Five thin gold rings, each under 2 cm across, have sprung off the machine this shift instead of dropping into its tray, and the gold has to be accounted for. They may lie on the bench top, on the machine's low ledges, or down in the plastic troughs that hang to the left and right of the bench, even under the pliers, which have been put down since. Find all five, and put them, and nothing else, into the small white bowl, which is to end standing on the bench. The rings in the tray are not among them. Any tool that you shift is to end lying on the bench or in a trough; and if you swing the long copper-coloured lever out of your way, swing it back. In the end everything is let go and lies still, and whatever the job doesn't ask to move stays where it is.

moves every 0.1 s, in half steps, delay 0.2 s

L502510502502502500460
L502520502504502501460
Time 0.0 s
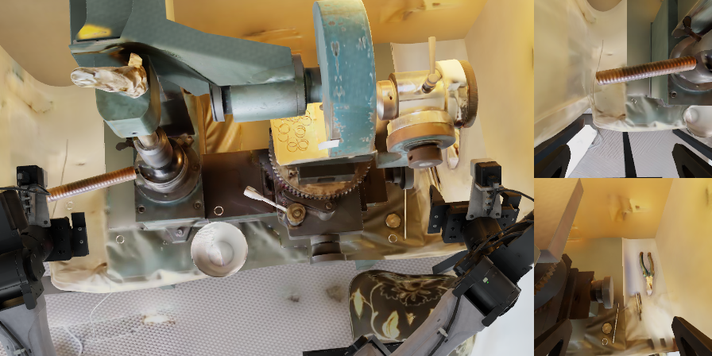C574 R579765323492556583600501508092 L412766307496589545600500509092

L505536507508506501460
L506536511517508505478
L509540518525512506487
L512546524531516507500
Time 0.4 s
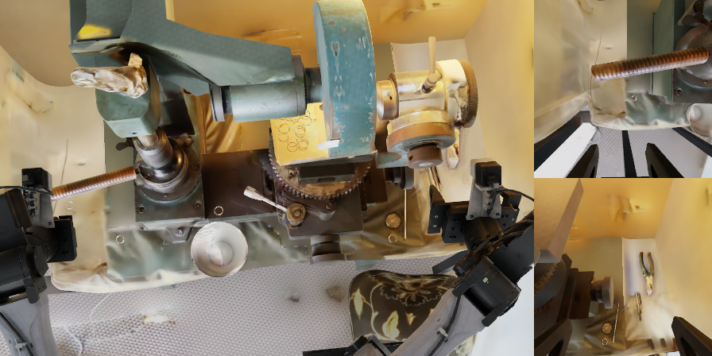C574 R579765323492556583600501508092 L412773306497591542600500509038

L518556525531518507500
L524562526534520506500
L528566529534522506500
L528566529535522506500
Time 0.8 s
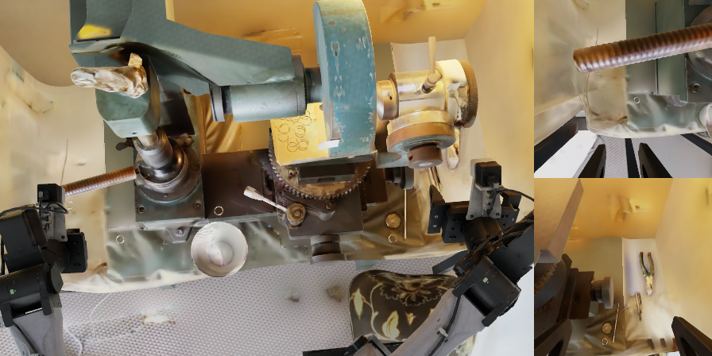C574 R579765323492556583600501508092 L413787305496589546600502505031

L526570529535522506500
L524574528534520504500
L521572530532518503500
L521572534532518503500
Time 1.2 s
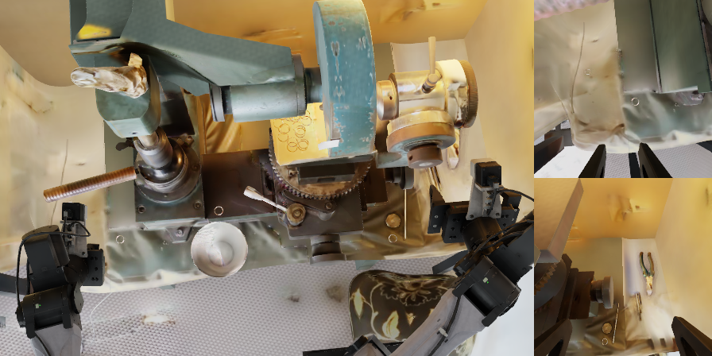C574 R579765323492556583600501508092 L416803303498586551600503499031

L522566540526518502500
L523562546520518501500
L522544563514516498500
L521536566509516497500
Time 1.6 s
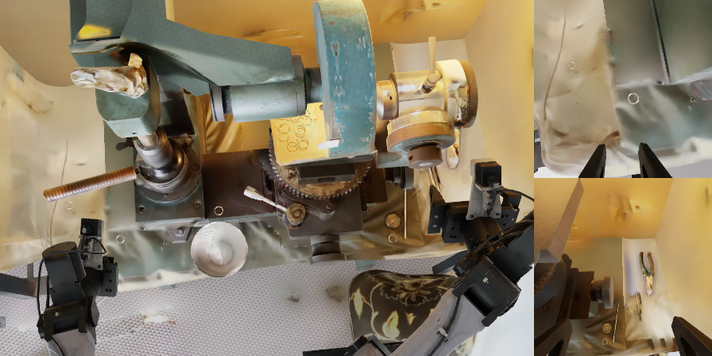C574 R579765323492556583600501508092 L419824302501584554600504493031

L520518564509514497500
L519508556509512497500
L514488547513510498500
L509476542514508498500
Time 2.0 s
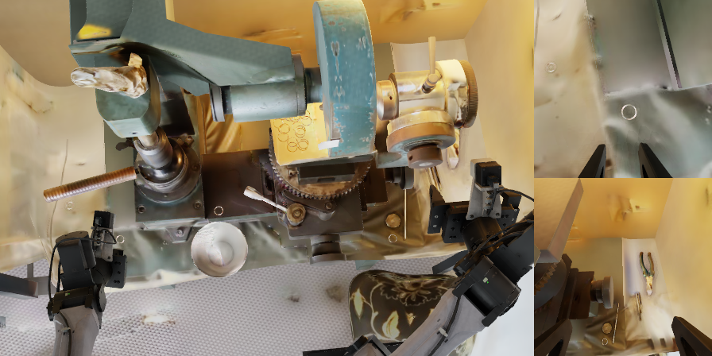C574 R579765323492556583600501508092 L421834307504586550599503488031

L508470538516506499500
L508472534514506498500
L509476530513506498500
L510476526511506498500
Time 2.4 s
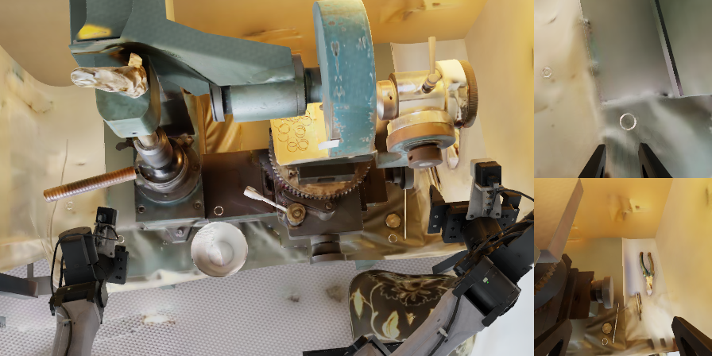C574 R579765323492556583600501508092 L421835309504586551599503487031

L508480524509506497500
L508486515507504497500
L505496507
hold
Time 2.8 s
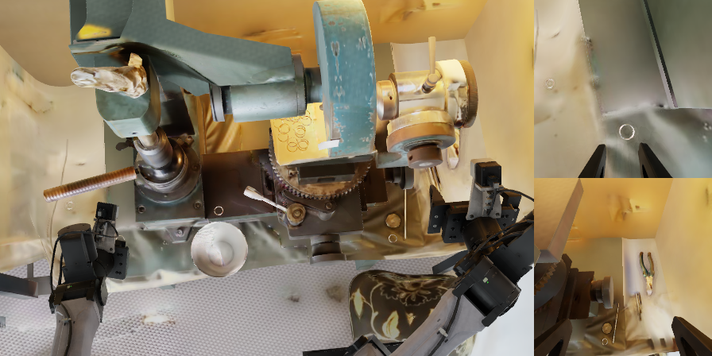C574 R579765323492556583600501508092 L422832312505583555599503485031

hold
L501502496
L499502496
L499502496
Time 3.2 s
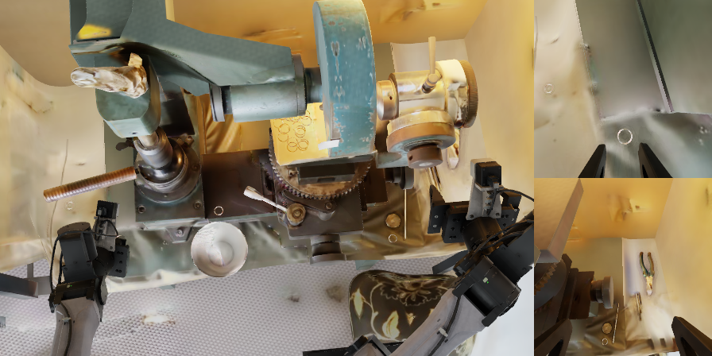C574 R579765323492556583600501508092 L423832313507583556599502484031

L499502496
L499502496
L499502496
L499502496
hold
L502512514508500501500
L503520531520500503500
L504532523514500502500
L505534509504498501500
L499522504498496500500
L499522496496496501500
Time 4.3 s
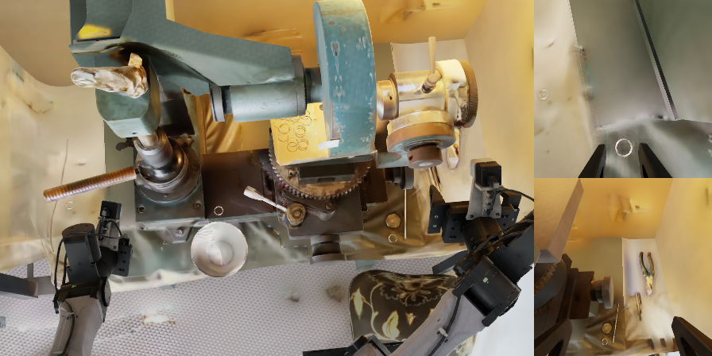C574 R579765323492556583600501508092 L423836315507581559598504483031

L500524490492496501500
L500524488492496501500
L498520489492496501500
L497516491494494501500
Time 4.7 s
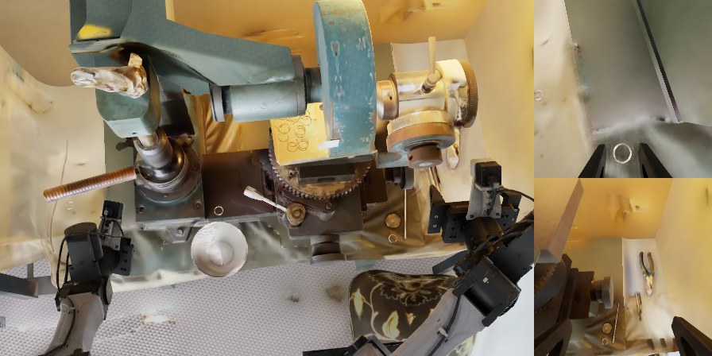C574 R579765323492556583600501508092 L424838315508581558598503482031

L497514491496494501500
L497512491496494501500
L495512493496494501500
L493512493496494501500
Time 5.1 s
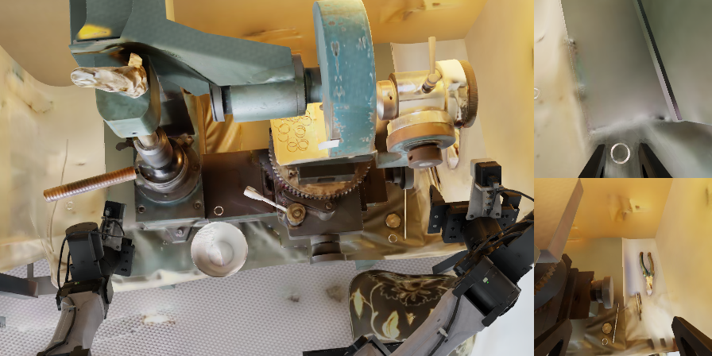C574 R579765323492556583600501508092 L424838315508582557598503482031

L495512493496496501500
L497508493
L497506495
L499504496
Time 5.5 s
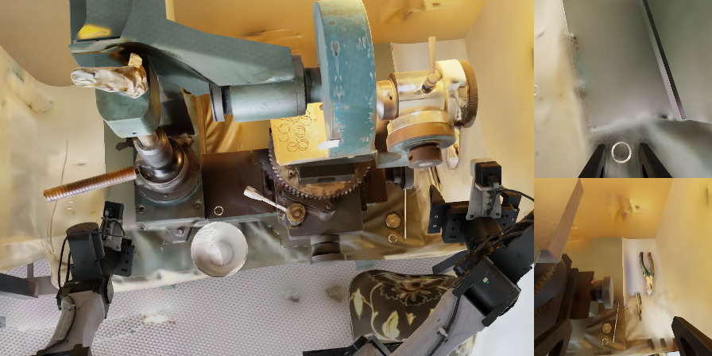C574 R579765323492556583600501508092 L424839314507583556599503483031

L499504496
L499504496
L501504496
L501504496
L501504496
L501504496
L501504496
L501504496
L501506494
L501508492
L501508492498500500495
L501508492498500500495
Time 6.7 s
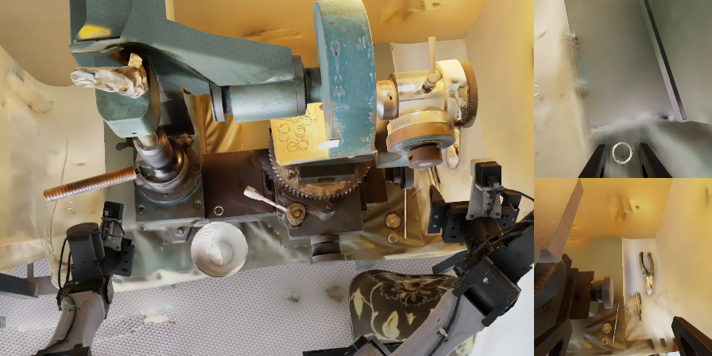C574 R579765323492556583600501508092 L424839314507582556599503484031

L499508492496500499494
L497508491
L497508491
L497508491
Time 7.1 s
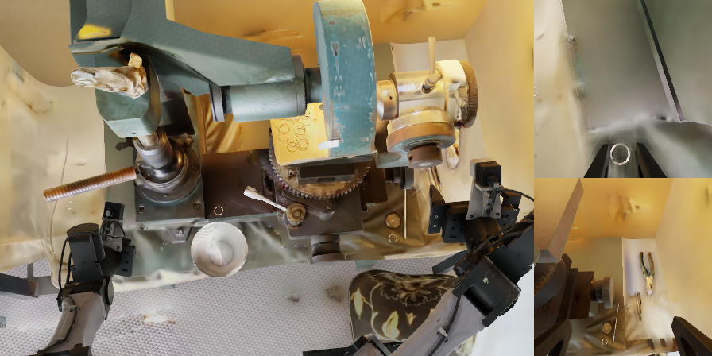C574 R579765323492556583600501508092 L424839315508582557599502483024

L497508491
L497508491
L497508491496498501495
L497508491496498501495
L497508491496498501494
L495508491496498501494
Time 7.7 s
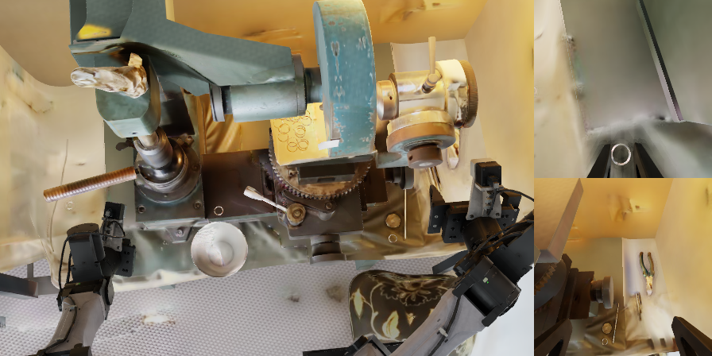C574 R579765323492556583600501508092 L424839315508582557599502483020

L497506491496498501494
L497508491496498501494
L499508492496498501495
L497506491496498501495
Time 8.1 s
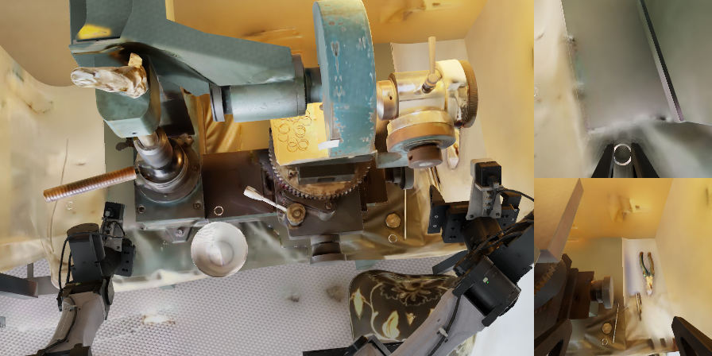C574 R579765323492556583600501508092 L424839315508582557599502483017

L497506491496498501507
L497506491
L497506493
L497506493
L497506493
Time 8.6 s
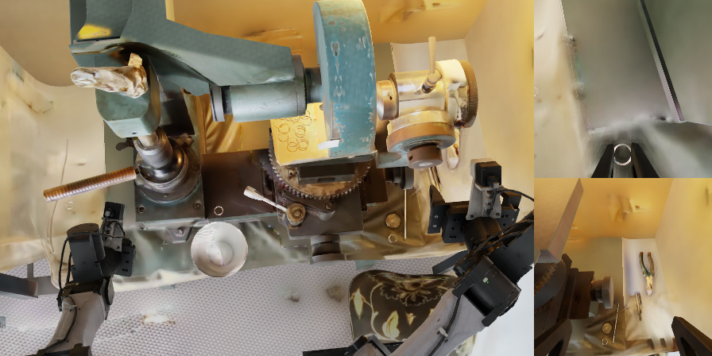C574 R579765323492556583600501508092 L424839315508582557599502483017

L497506493
L497506493
L497506493
L497506493
L497506493
L497506493
L497506493
L497506493
L497496495502498502500
L496486497504498503500
L496468499512498502500
L493448503520498503500
L496430497526500500500
L500414500531502499500
L502400490536504504500
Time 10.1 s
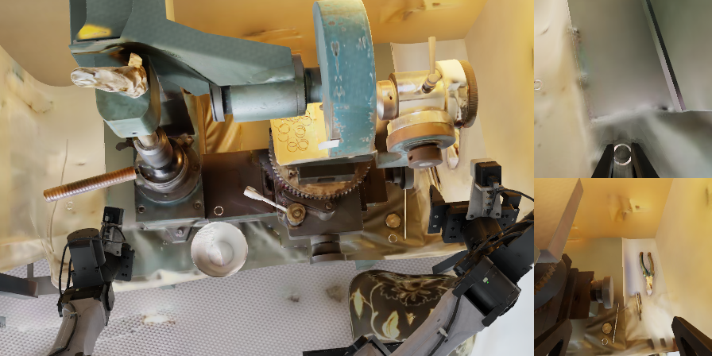C574 R579765323492556583600501508092 L423839311505582557599505485017

L506400477535508508500
L545402475529530519500
L581408479519550530500
L623418494508572536500
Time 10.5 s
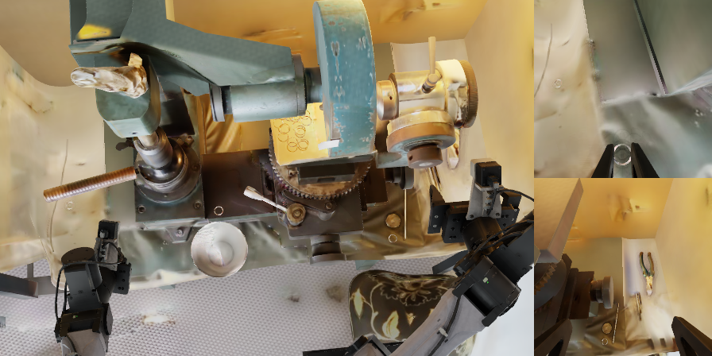C574 R579765323492556583600501508092 L423829306502575566599510486017

L639416505503582539500
L643408520505586539500
L646410523504588537500
L645432531500586536500
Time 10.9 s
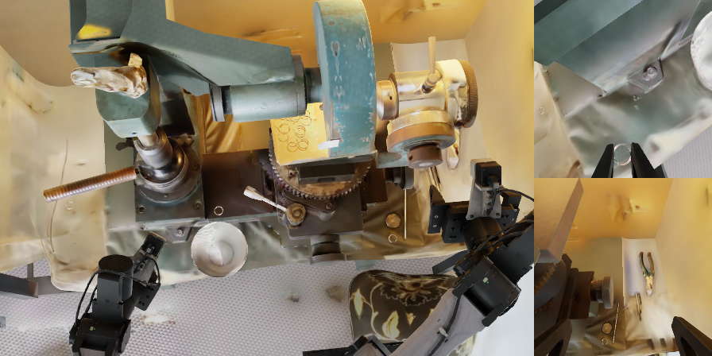C574 R579765323492556583600501508092 L442823301513578561583525450017

L647442539500584535500
L634458545504572525500
L626466548507562517500
L591478540507542509500
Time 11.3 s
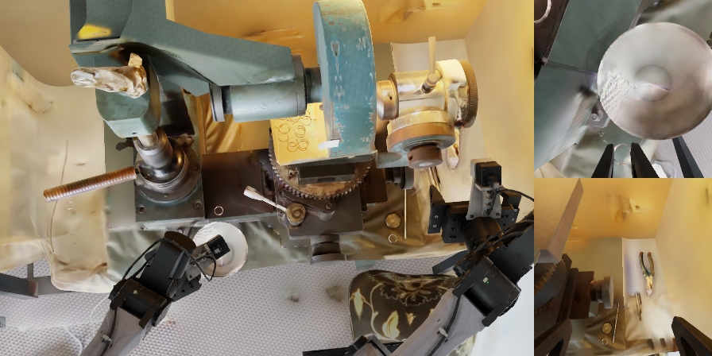C574 R579765323492556583600501508092 L464821303517588543545532417017

L570486532504528503500
L546474526507516495500
L538460525510512490500
L538450525513510486500
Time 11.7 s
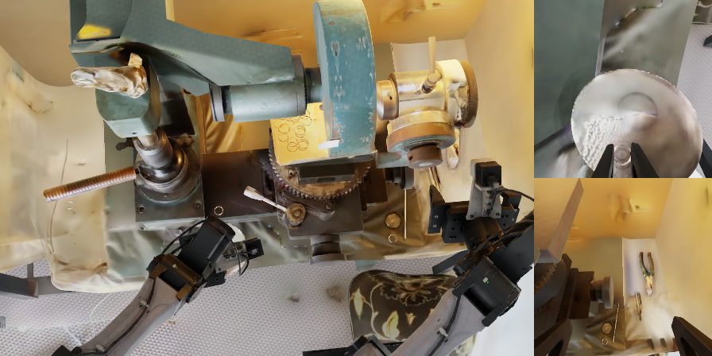C574 R579765323492556583600501508092 L474826306514593534524531408017

L540448527515508484500
L538448527513506484500
L538448525513506484500
L535454522513506486500
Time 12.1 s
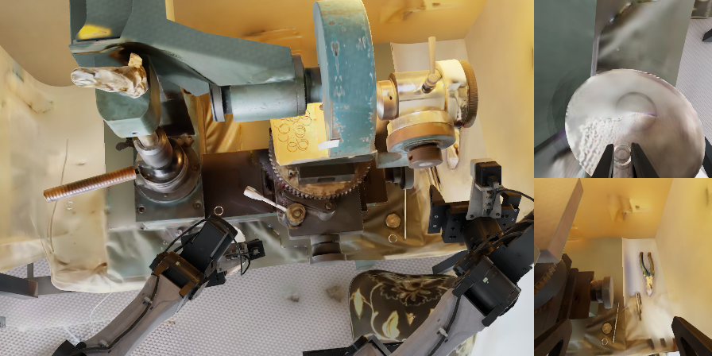C574 R579765323492556583600501508092 L474826306513593534522530407017

L525470510508506489500
L515482505506504491500
L511484504504502490500
L511484506503502492500
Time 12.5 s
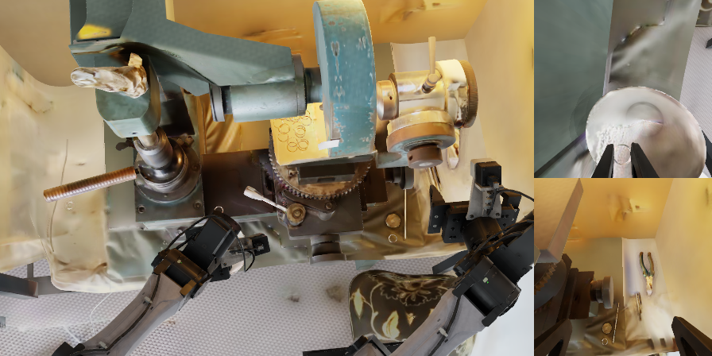C574 R579765323492556583600501508092 L477822308516592537521533408017

L509488506503500494500
L505494507
L503496505
L501498504
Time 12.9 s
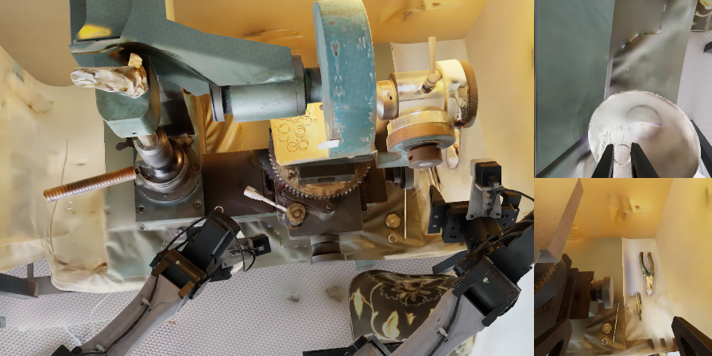C574 R579765323492556583600501508092 L478821308519591537521533408017

hold
hold
hold
L496524497495500505500
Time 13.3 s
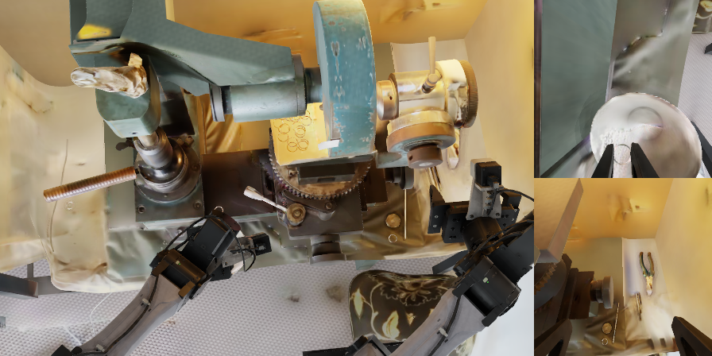C574 R579765323492556583600501508092 L478820309520590538521534408017

L493548495490500510500
L491568492485500514500
L488586490481500519500
L484576487483500517500
L484560487485498514500
L486542489490498510514
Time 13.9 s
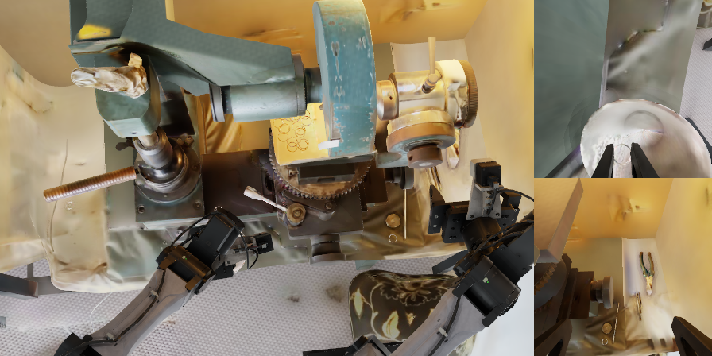C574 R579765323492556583600501508092 L479826309517592534520531407017

L486538487492500511514
L484536487492500511509
L484536487492500511500
L484536485490498510500
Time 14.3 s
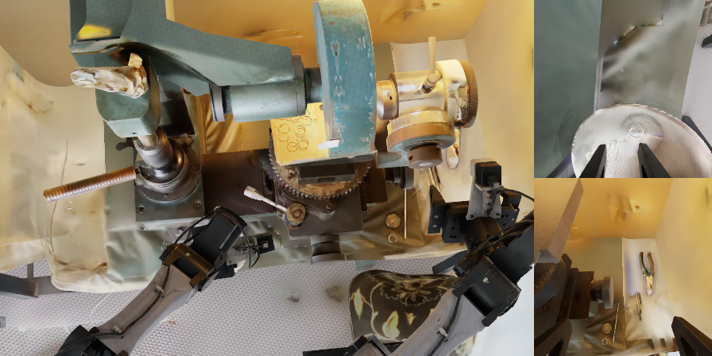C574 R579765323492556583600501508092 L479828309516593533520530407030

L482536485490498510500
L484532485492500511500
L486522487495500507500
L489514492497500506500
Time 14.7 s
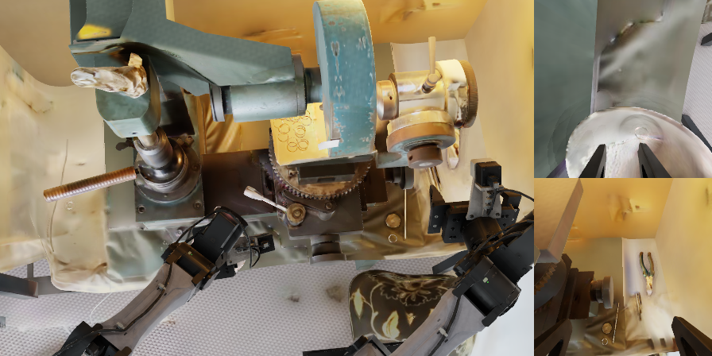C574 R579765323492556583600501508092 L479830309515594531519528406030

L493508495
L496504497
L496502497
hold
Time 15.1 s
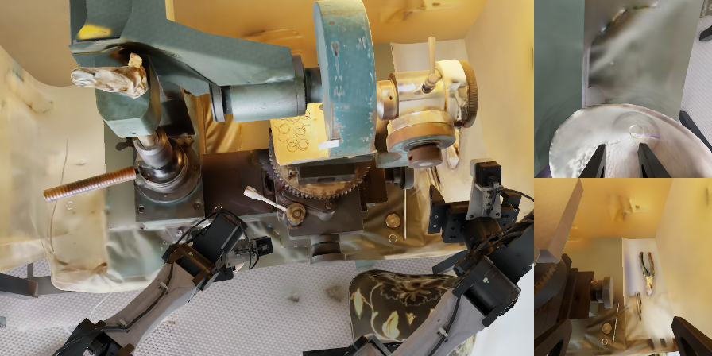C574 R579765323492556583600501508092 L477832308513595530519527406030

hold
L502480502505500497500
L505458505512500492500
L509420510521498481500
L512384512533496471500
L492380488535486461500
L472398463532476457500
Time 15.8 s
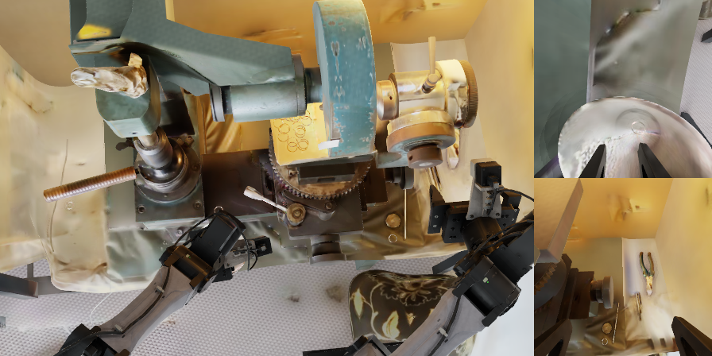C574 R579765323492556583600501508092 L477828308515593534520531407030

L444434450526468454500
L430450458527464450500
L406462490531456447500
L392466516534448443500
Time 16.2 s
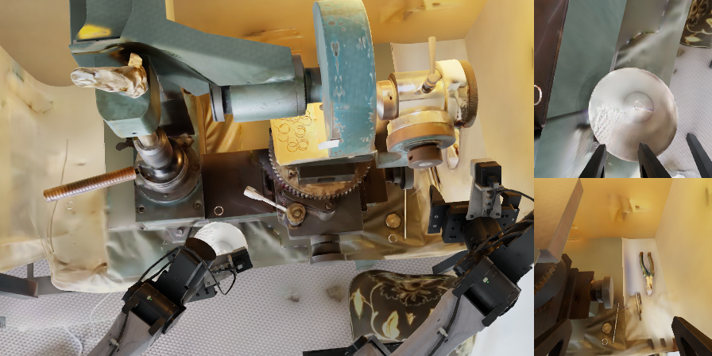C574 R579765323492556583600501508092 L472816302526584548531539414030

L377468544538440446500
L372470559541438448500
L363474566540436456500
L356476569541434462500
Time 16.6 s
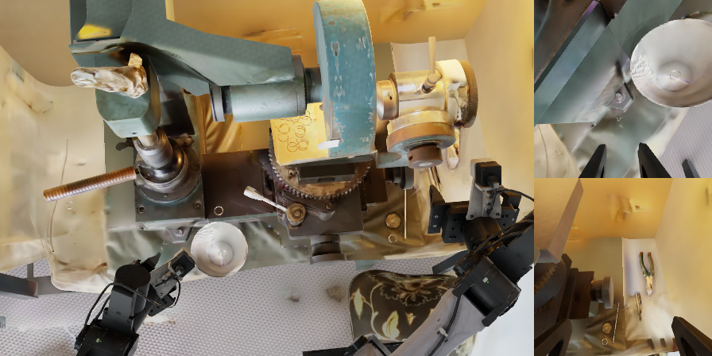C574 R579765323492556583600501508092 L447817300521570568568539438030

L370476571536440470500
L384484574529446474500
L403492579523452469500
L411496582524450464500
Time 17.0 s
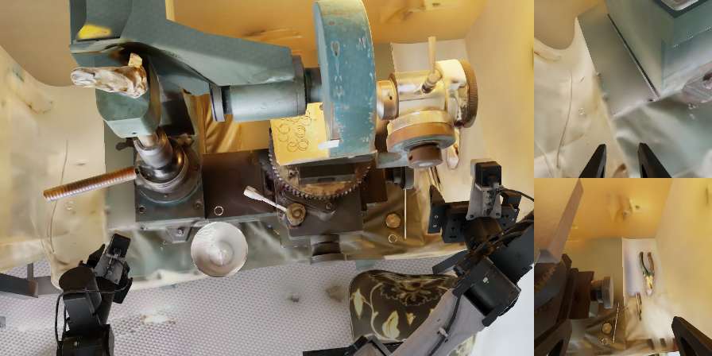C574 R579765323492556583600501508092 L424822306502563578590533472030

L417492585529450458500
L415480595533450459500
L418474600536454470500
L427480597534460479500
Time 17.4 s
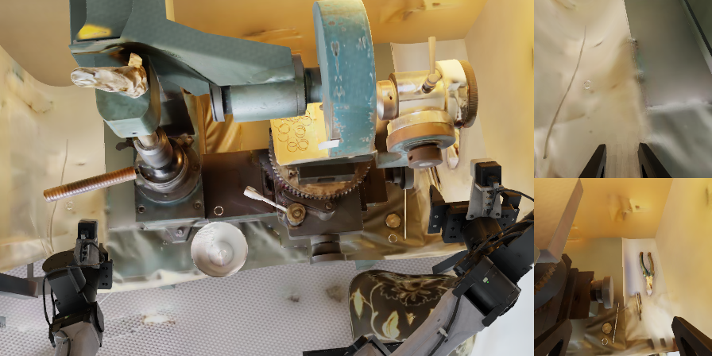C574 R579765323492556583600501508092 L409836311490571570599513501030

L439488587528466491500
L440492577521468497500
L440492579518468503500
L440494581515468505500
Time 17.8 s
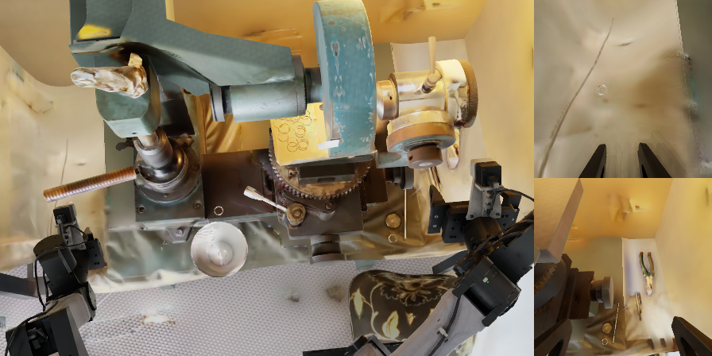C574 R579765323492556583600501508092 L402843318486571570598501518030

L448500580510468502500
L455504575504468499500
L465506563497470493500
L473510550488472490500
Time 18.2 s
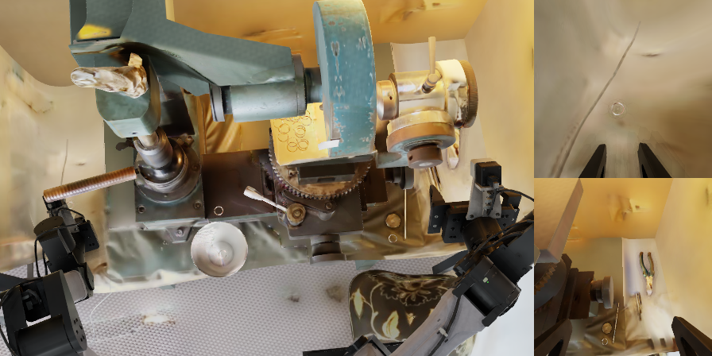C574 R579765323492556583600501508092 L394848327476571566594501533030

L482512532480476484500
L491516517476480484500
L495514503475482482500
L498514498477484482500
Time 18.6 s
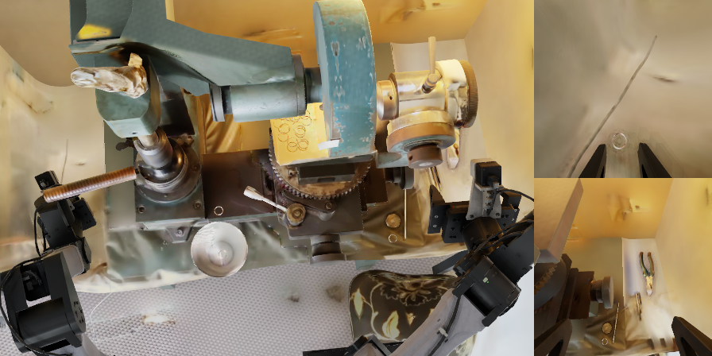C574 R579765323492556583600501508092 L391850336472575559590500543030

L501510496480488484500
L501506496482490487500
L500504498488492490500
L498500502493494493500
